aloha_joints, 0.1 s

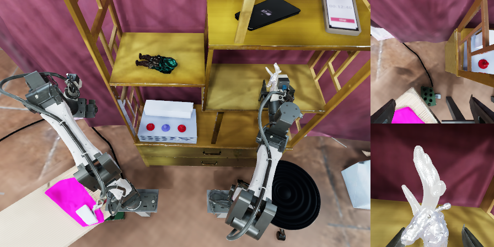R joints -26 60 48 17 -21 -7, 361 -329 370, 99 -9 8, -10 -98 15, 65. L joints 40 89 111 -89 19 37, 275 381 311, 49 -1 -87, -1 -100 0, 92. Camera -163 -16 983, 49 1 -87, 2 -100 -1
[0.706, 1.556, 1.934, -1.550, 0.339, 0.645, 1.00, -0.453, 1.051, 0.836, 0.289, -0.361, -0.121, 0.71]

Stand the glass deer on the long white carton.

[0.706, 1.556, 1.934, -1.550, 0.339, 0.645, 1.00, -0.430, 1.095, 0.851, 0.326, -0.320, -0.140, 0.72]
